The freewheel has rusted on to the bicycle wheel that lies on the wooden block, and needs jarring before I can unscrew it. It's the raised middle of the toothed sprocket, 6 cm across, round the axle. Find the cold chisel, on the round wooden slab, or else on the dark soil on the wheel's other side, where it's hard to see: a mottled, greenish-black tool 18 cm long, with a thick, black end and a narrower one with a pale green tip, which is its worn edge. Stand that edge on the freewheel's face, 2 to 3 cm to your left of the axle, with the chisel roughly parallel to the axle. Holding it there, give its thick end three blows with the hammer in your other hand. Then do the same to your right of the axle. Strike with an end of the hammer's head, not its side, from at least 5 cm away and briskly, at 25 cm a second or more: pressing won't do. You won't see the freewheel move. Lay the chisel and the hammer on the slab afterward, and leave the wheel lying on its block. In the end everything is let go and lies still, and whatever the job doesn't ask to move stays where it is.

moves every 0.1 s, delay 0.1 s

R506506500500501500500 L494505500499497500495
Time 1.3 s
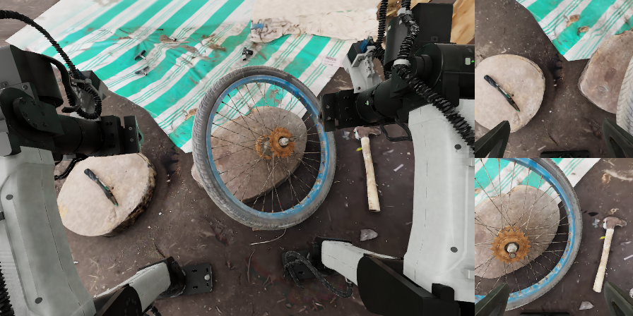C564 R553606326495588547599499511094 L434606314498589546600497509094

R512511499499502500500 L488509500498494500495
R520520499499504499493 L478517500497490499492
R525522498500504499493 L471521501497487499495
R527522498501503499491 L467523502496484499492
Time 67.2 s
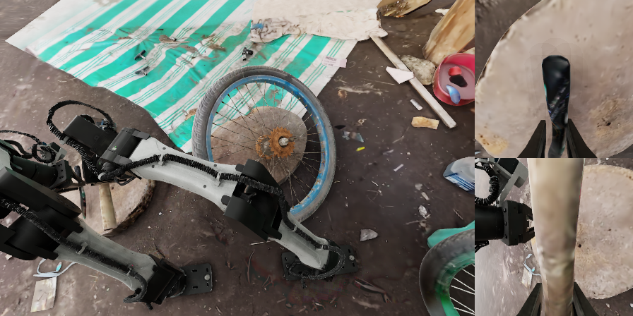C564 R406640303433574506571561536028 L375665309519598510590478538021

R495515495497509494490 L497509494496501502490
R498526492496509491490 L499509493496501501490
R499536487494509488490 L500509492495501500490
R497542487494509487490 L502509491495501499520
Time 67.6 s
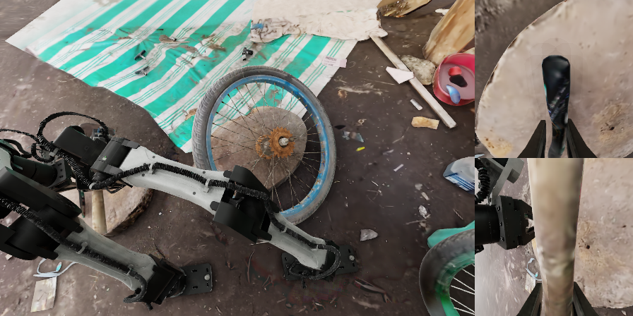C564 R401643302434575509573561530028 L374665310517598511590480538021

R499547486494508487490 L502508490495501499520
R506544490495507488490 L501501490495501499517
R509538494496507489490 L500494490495501499500
R511531500498506491490 L494481489499500500500
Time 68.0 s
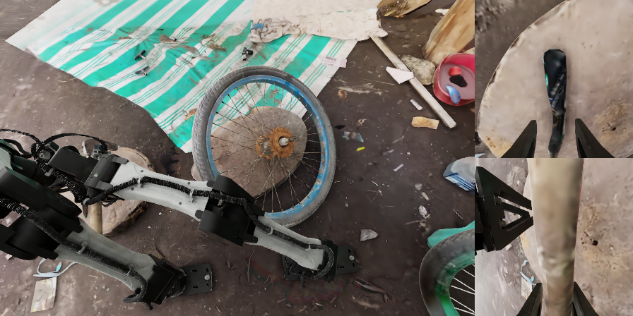C564 R396654296439579507578558524028 L373665310516598510590481538039

R511530502500506492490 L489469488504499502500
R511531502500504492490 L483462485509498503500
R512530501500504492490 L480461483511497503500
R511525501500503493490 L482459485513498504500
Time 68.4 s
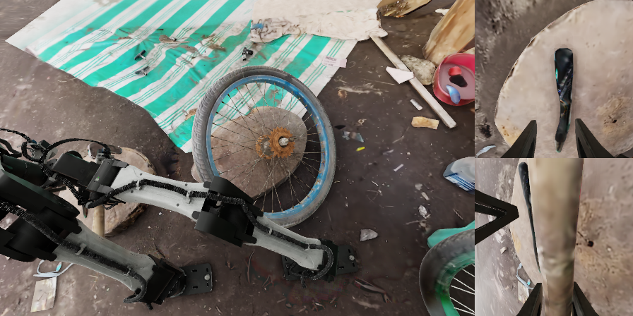C564 R396658297441580508579557522028 L368660307514598514590482539039

R510522501500503494490 L485459490514499504500
R511520501500503494490 L491461494513500504500
R511519500500503494490 L491462496513500505500
R512518500500503493490 L493464496512500505500
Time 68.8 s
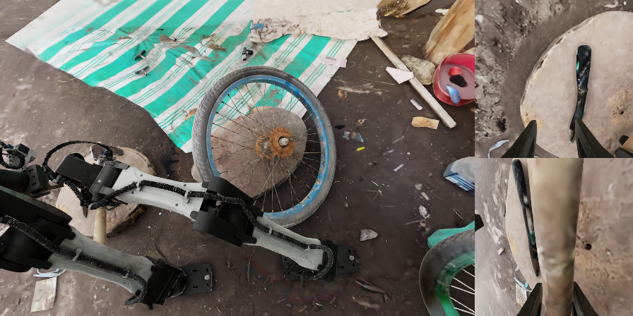C564 R396660297440580508579557521028 L363656304511597522590481540039

R512516500500503493490 L493465496511500505500
R511514501500503494490 L494467498510500505500
R511515501500502494490 L493468498509500505500
R512515501500502494490 L494469497509500505500
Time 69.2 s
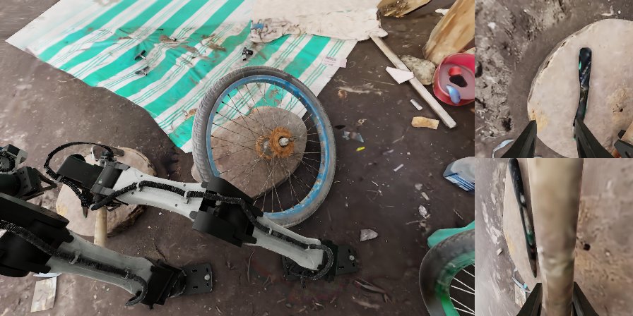C564 R396661297440580508579557521028 L361653303510596526590480539039

R512515501500502493490 L493469497509500505500
R512513500500502493490 L494471496508499504500
R512511500499502494490 L496472497507499504500
R512511500499502494490 L499474498506500503500
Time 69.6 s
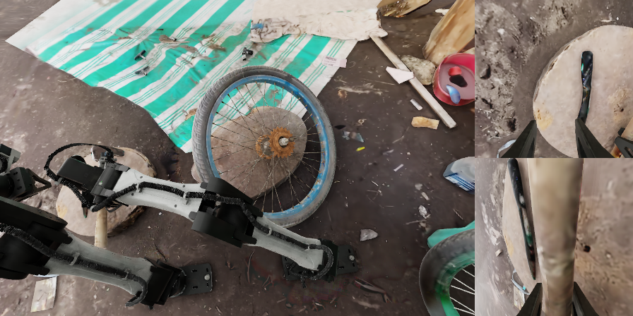C564 R396662297441580510580557522028 L359651303507595530590481539039

R512510500498502494490 L501477498505500502500
R511507498497501495490 L501477498505500503500
R510506497496501495490 L501478498505500502500
R510506497496501495490 L502479497505500502500
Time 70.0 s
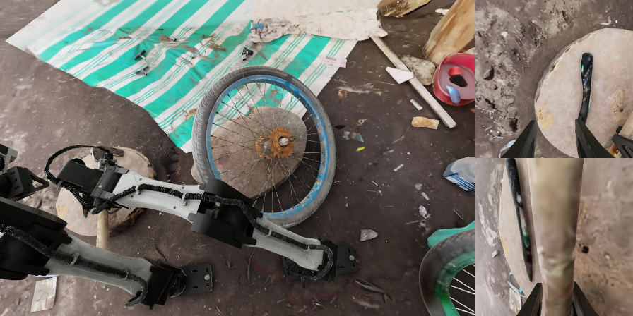C564 R396663297441580511580555523028 L358650303507595531590480539039

R510506497496501495490 L501480497504500502500
R509505497497501496490 L501483498503500502500
R509505497497501496490 L501489500
R509505497497501496490 L501497501
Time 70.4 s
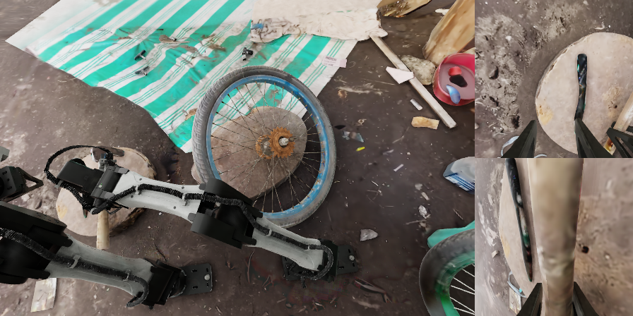C564 R396663296441580511580555523028 L358644302505594534591481538039

R508505497497501496490 L501503500
R506505498497501497490 L500504500
R504505499497501498490 L499503500
R504505499498501498490 L499503500
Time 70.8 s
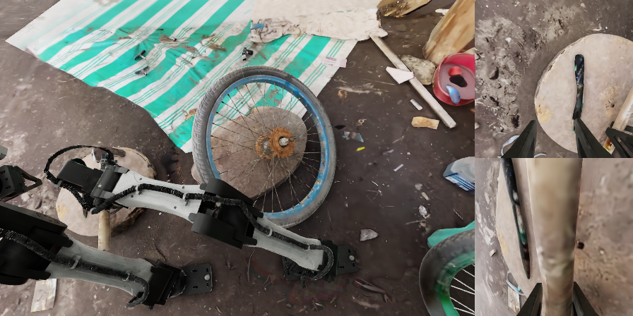C564 R397663296443581511581554523028 L359644302505594535591481538039

R503505499 L500504500
R503505500 L500503500
R503505500 L499503500
R503505500 L499503500
R503505500 L500503500
R503504500 L500503500
R502505500 L500503500
R502504500 L500503500
R502504500 L500503500
R502504500 L500503500
R502504500 L499503500
R502503500499501499519 L499503500
R502502500499501499519 L500503500
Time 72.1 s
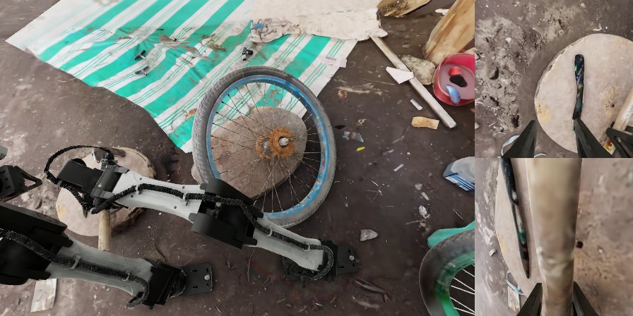C564 R398663296443582510582554522029 L359644302505594535591481538039

R502501500499501499517 L500503500
R497498500503496501500 L500503500
R498493499505494502500 L499502500
R500488498506493502500
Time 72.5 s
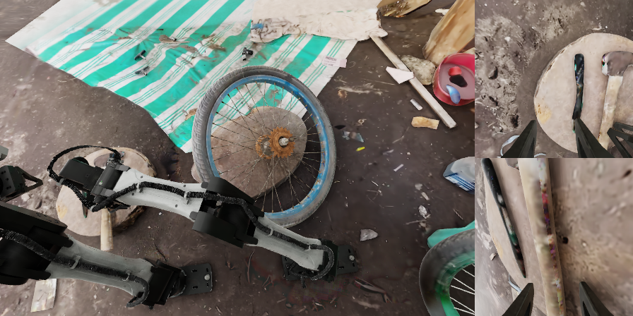C564 R400663296446584509584553512046 L359644302506594534591481538039

R506479497507492502500
R508468496508491504500
R513455495509491506500
R514442495510491509500
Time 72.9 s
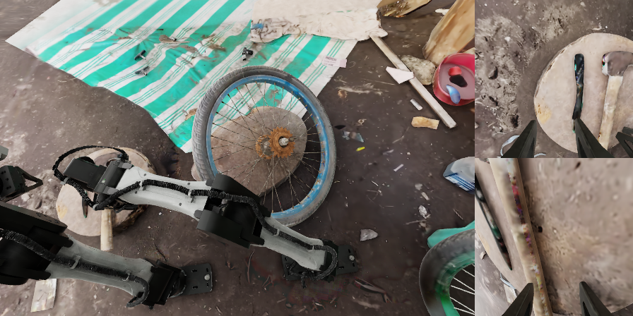C564 R411663294455589506589544509046 L359644302506594534591481538039

R510434497511490513500
R506430498511490516500
R497440500512490517500
R491452501511489516500
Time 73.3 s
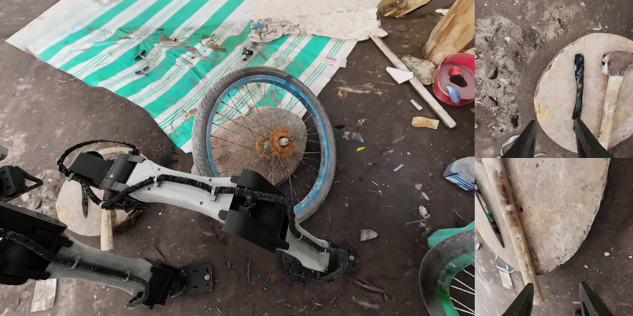C564 R423650292457590506590543508046 L359644302506594534591481538039

R481465502511489515500
R475473503511489514500
R472475504511489514500
R471473504512489515500
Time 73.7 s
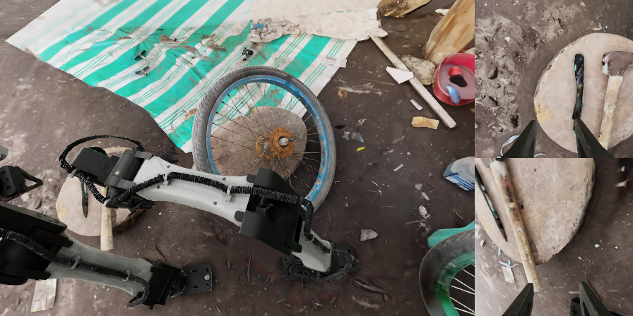C564 R425648292457590506590543507046 L359644302506594534591481538039

R471473504512489515500
R471473504512489515500
R471473504511489515500
R472474505510491515500
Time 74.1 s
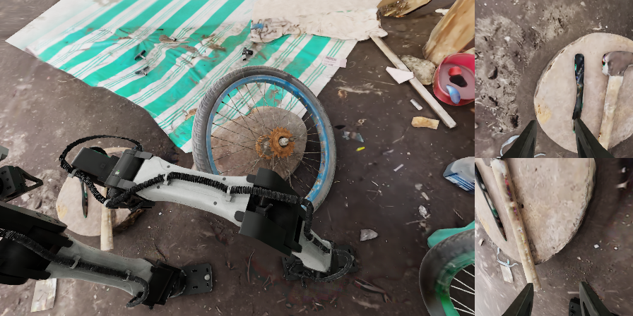C564 R425648292456590507590543511046 L359645302506594534590480538039

R474475506509493514500
R477477505507495513500
R480480504506496511500
R484485503504498509500
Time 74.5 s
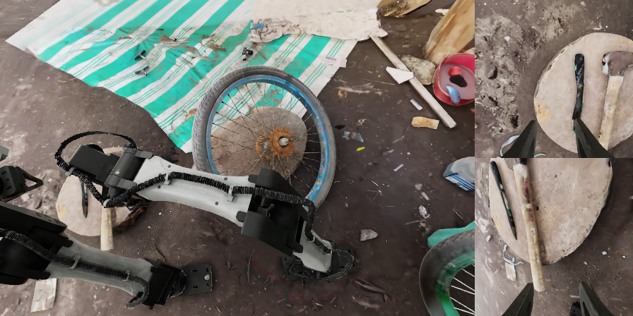C564 R421645293450586509586548518046 L359645302506594534590480538039

R488490502502499506500
R492493501501500504500
R495496500
R497499499
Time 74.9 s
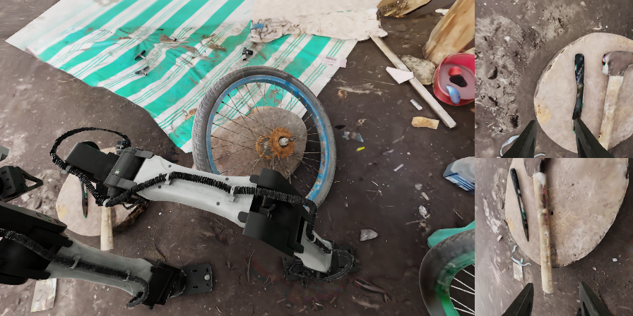C564 R419642294445583510583553520046 L359645302506594534590480538039

hold
hold
hold
R501502501
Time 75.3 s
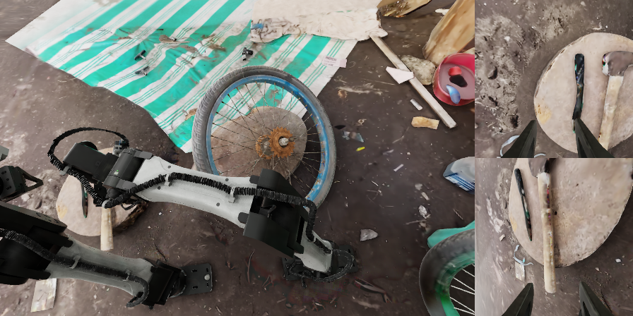C564 R418641293444582510582553521046 L359645302506594534590480538039

R501502501
R501502501
R501502501
R501503500
R502504500
R502504500
R502504500
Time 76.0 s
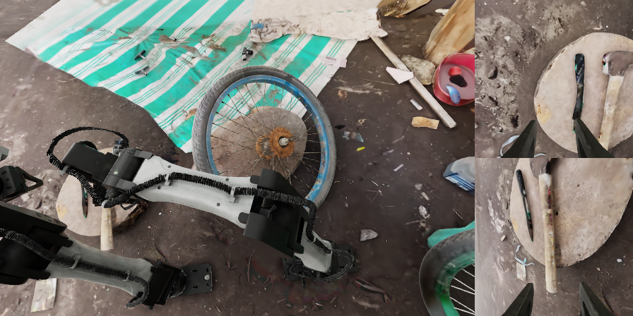C564 R418641293444582510582554520046 L359645302506594534590480538039

R502504500
R502503500
R502503500
R502503500
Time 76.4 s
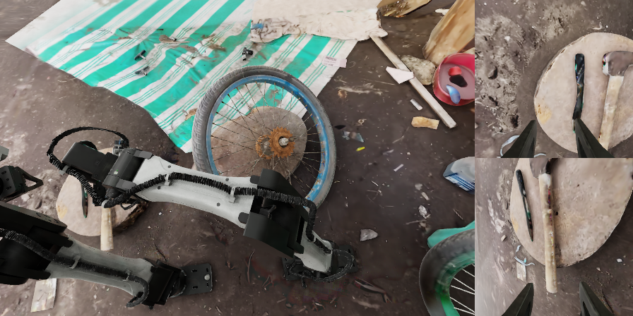C564 R418641293444582510582554520046 L359645302506594534590480538039

R502503500
R502503500
R501503500
R501503500
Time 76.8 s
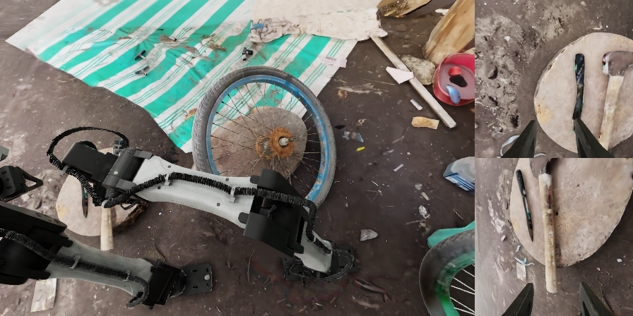C564 R418641293444582510582554520046 L359645302506594534590480538039

R501503500
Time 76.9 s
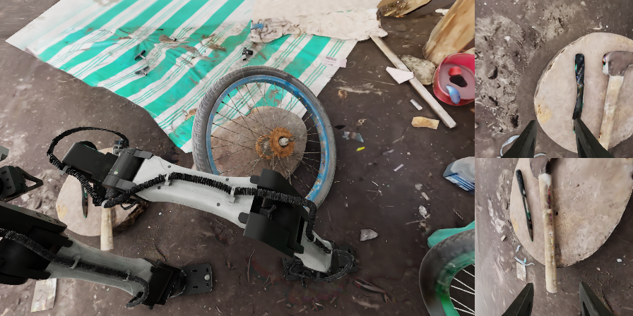C564 R418641293444582510582554520046 L359645302506594534590480538039

done
